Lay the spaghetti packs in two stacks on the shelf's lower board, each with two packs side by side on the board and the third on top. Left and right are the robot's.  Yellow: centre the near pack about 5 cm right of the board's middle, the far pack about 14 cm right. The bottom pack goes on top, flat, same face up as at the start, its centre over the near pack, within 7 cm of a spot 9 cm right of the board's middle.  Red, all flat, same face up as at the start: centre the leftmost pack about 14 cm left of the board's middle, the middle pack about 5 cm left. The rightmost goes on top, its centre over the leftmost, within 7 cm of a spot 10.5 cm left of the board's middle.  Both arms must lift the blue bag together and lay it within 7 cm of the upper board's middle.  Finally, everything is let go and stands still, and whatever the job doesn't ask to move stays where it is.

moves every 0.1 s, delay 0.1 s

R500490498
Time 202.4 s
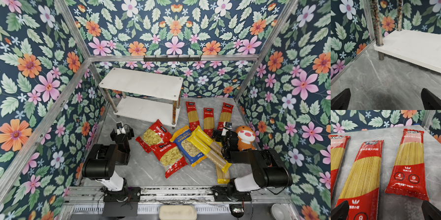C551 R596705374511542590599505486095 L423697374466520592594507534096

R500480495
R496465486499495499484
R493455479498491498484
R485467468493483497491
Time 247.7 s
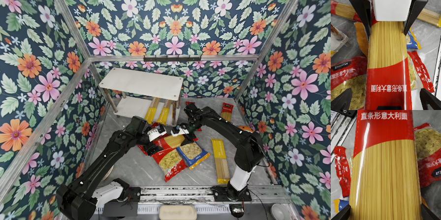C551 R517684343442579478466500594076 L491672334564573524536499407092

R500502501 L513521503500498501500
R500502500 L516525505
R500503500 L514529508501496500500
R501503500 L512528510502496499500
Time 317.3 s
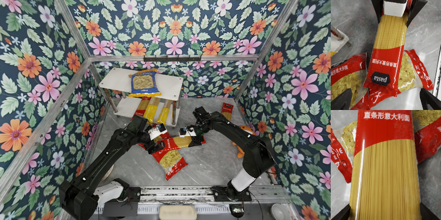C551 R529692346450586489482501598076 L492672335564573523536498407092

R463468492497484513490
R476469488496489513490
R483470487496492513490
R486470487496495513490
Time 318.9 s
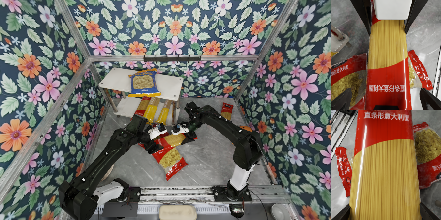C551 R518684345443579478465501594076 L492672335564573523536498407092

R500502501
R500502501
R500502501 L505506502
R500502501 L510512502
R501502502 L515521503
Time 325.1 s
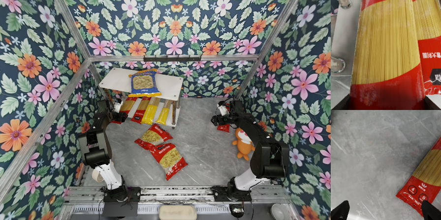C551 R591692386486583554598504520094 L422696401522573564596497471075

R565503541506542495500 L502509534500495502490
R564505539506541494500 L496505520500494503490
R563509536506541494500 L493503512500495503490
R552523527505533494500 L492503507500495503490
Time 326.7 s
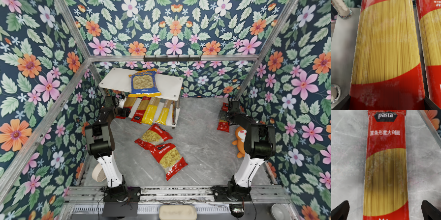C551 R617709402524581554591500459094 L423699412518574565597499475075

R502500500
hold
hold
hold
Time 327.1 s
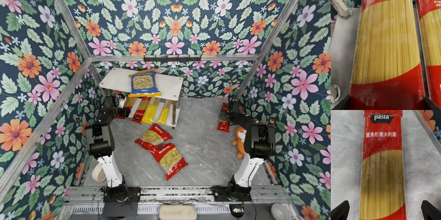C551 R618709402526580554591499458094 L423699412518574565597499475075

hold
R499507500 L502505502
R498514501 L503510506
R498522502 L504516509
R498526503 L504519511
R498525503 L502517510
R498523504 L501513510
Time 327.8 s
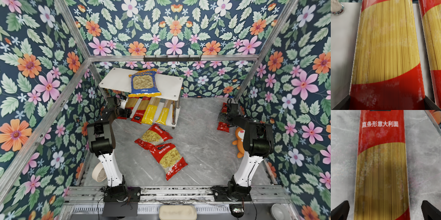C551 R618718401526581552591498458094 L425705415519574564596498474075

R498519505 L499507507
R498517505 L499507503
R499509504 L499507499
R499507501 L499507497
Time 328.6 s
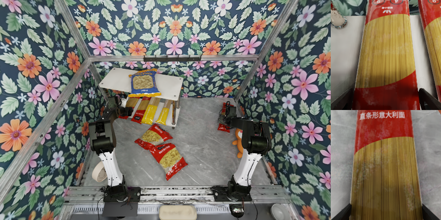C551 R618722403526579555591499458075 L425702420518569570596501473088

R497505497498499500460 L500523483490499499500
R497505497498499500460 L501524482489499499500
R498505497 L501524482489499499500
R498505497 L501522484490499499500
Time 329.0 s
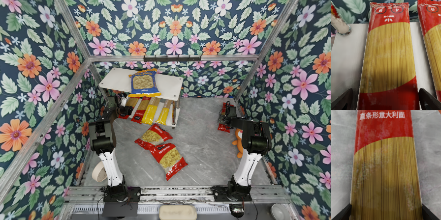C551 R618722403526579555591499458075 L425702421518568571596502474089

R498505497 L500517488492499499500
R499505497 L500510493495499500500
R500505497 L500506496
R500505497 L499505497
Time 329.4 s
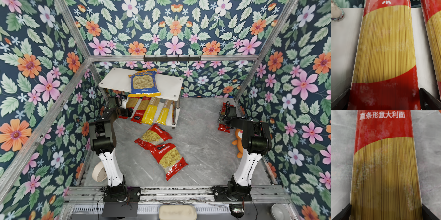C551 R618722403526579555591499458075 L425705418518572567597500474089

R499505497 L500505497
R499504497 L500505497
R499504497 L500505497
R499494497 L499495494
R499483497 L498485492
R500463497 L495474482
R500443497 L494463474
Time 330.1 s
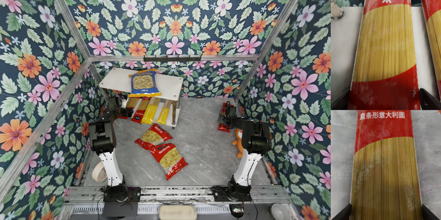C551 R619722403526580555591499458075 L425705417518573565597500474089

R495420493499496501490 L491453462
R491400493503492500490 L486444454504501500500
R481402488508483500490 L484436448506502500500
R472407488514474500490 L485432447507503500500
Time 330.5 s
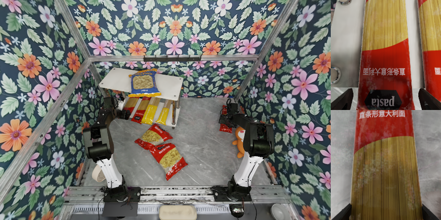C551 R616715395522588542592495462075 L422697403516577562597498477089

R466420485518468501490 L489439442506505499500
R462436481518464501490 L492448437505506499500
R459447480517463501490 L517464438503514499505
R458449482517462502490 L541475443503521499505
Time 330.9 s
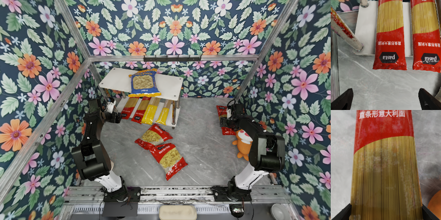C551 R605705381504589545600499492075 L415679382515575564598499479090

R457446484519461502490 L564483452503527498500
R456443485520460503490 L576486458504531498500
R454444484521459504490 L579486462504531498500
R453448481519459505490 L577486462505531497500
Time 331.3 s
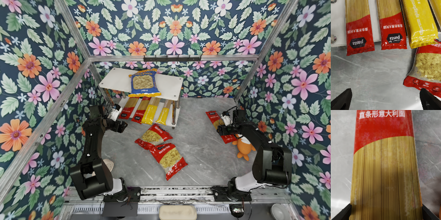C551 R596702370488589544598502521075 L432677368528576558591498458092

R451452477518459506490 L575486462505530497500
R449455474517458506490 L574487461505529497500
R446456471516457507490 L574488461504528497500
R445457469515457508490 L573488461504528496500
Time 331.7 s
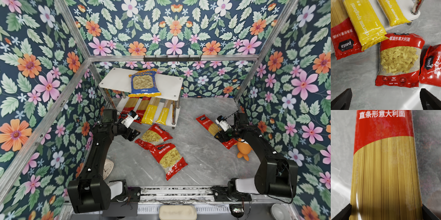C551 R586698359472588539585504553075 L455676355545576547574498433092

R445459467514458510490 L571488462503527496500
R444461465513458511490 L568489463503525496500
R440462468512458512490 L560489468502521496500
R435463472511458512490 L551490474503517497500
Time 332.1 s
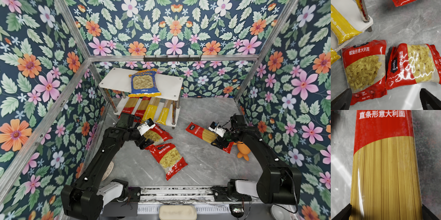C551 R574695348458587526559504581075 L479675342558575531549498413092

R428463483510459513490 L535490484503511497500
R423461494509461514490 L526489492504507497500
R418460507508463515490 L515488501505503496500
R415461511507464516490 L511488505505501496500
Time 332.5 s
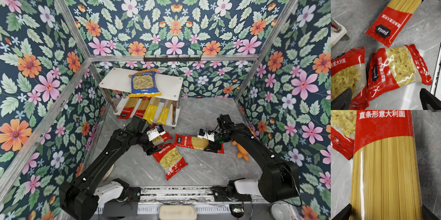C551 R553694341450587504518505598075 L490675333561576520536496407092

R417462510506465516490 L507488508505500496500
R419462507504467517490 L507488508505501496500
R430462503502471516490 L507488507505501496500
R439462499501475516490 L507488507505501496500
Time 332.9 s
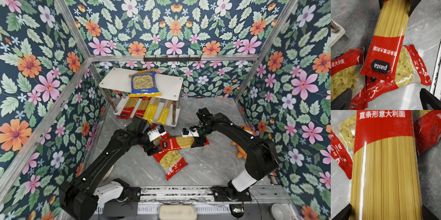C551 R534693346450586491488504599075 L490675334561576521537496407092

R453462495500480515490 L507488507505501496500
R463463491498485515490 L506489505504501497500
R473464489498490515490 L504491503503501497500
R479464489497493514490 L502495501
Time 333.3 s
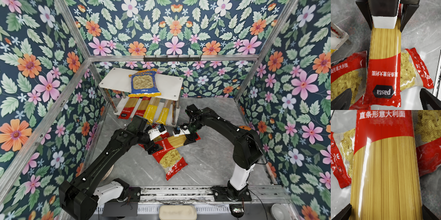C551 R523693348452586483471503596075 L491673335563574524537499407092

R482464489497495514490
R482464490498496515490
R482465490498497515490
R482465490498497515490
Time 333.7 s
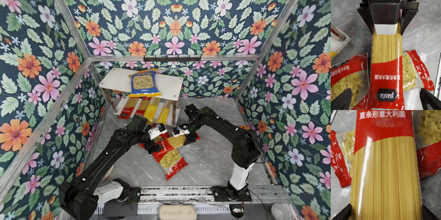C551 R522692347452586481468503595075 L492672336564573524536499407092

R483466491498497514490
R484469492498497513490
R488476491498498511490
R492483492498499508490
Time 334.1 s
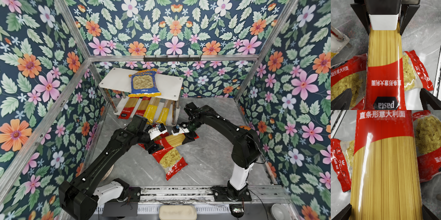C551 R520687347447583480467502594075 L492672336564573524536499407092

R495489493498499506490
R497494496498500504490
R498500498
R500502500
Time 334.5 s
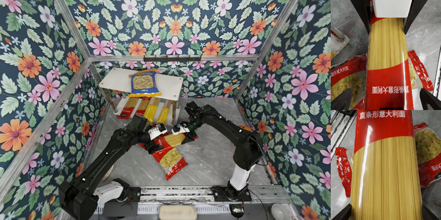C551 R518683345442579478466501594075 L492672336564573524536499407092

R501503501
R501503501
R501503501
R501503501
R501503501 L505507500
R501503501 L509512501499499501500
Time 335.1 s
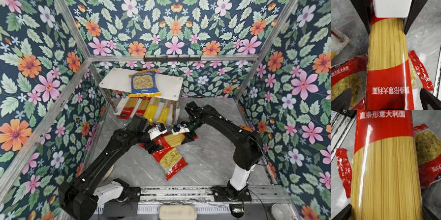C551 R518683345442578478465501594075 L492672335565573524536499407092

R501502501 L513520504500497501500
R500502501 L516525507501496501500
L514529510501495501500
L511529513502495501500
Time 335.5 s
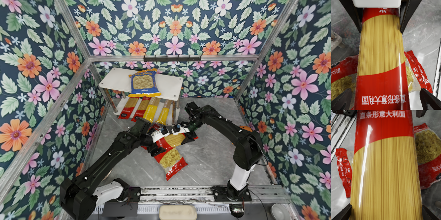C551 R518683345442578478465501594075 L496677333565573522535497406092

L507525513503495501500
L504525510502496501500
L503515509502497501500
L503506509502497500500
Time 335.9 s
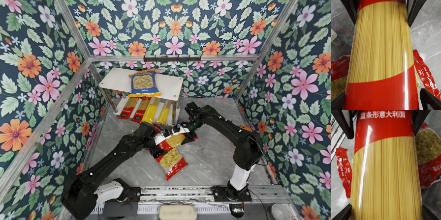C551 R518684345442579478466501594075 L497685334564573523537497407092

L502498509503498500460
L502495507502498501460
L502495504501499501460
L502495504501499501460
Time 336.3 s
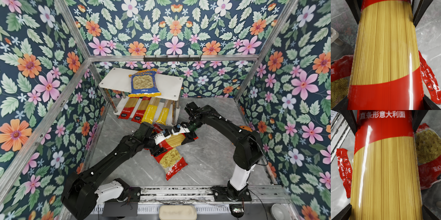C551 R518684344442578477466502594075 L497686336564573525538498408075

L502495504501499501460
L502496504501499501460
L502496504
R500500502 L502496505
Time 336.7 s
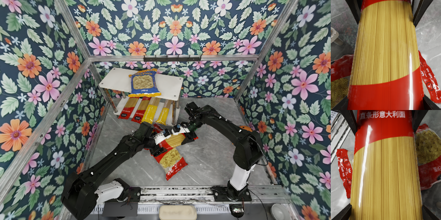C551 R518684344442578477465502594075 L497685336563573524538498408075

R501501502 L502497505
L502497504
L502498503
L502498503
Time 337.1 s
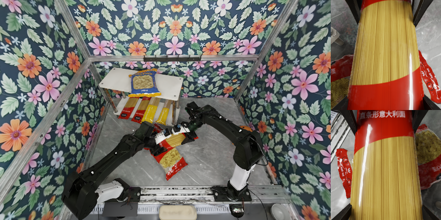C551 R518683345441578478466501594075 L498685336563574525538498408075

L502498503
R500501500501500499520 L502498503
R500501500501500499520 L502498502
R500501500500500499518 L501498502
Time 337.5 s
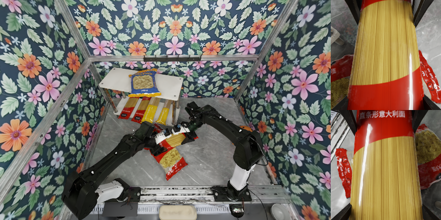C551 R518683345441578478466500594084 L497686336561575525539498408075

R503503498 L502492502503501497490
R505506496498499497500 L504487502505503495490
R505507496498499497500 L505488502505503495490
R508498498498499497500 L505488502505503495490
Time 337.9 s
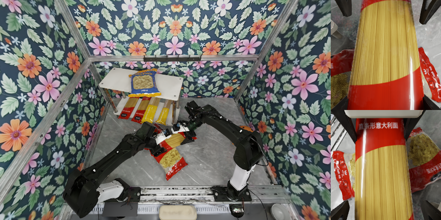C551 R517682346440577480467498594094 L497688336559577524541497409075

R511489500499499497500 L505488502505503495490
R519475504499502498500 L505491501504503496490
R526468507499504499500 L504495500502502497490
R538476508498513500500 L492500501500498499490
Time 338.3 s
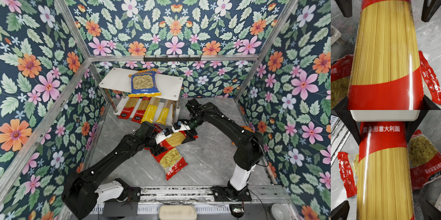C551 R518676346440577480467498594094 L498685336562574526540499408075

R545486506498519501500 L479503503499495500490
R548495502497525503500 L459505506499489500490
R546500505498528504500 L444508508499485501490
R540504510498528505500 L432511511497482502490
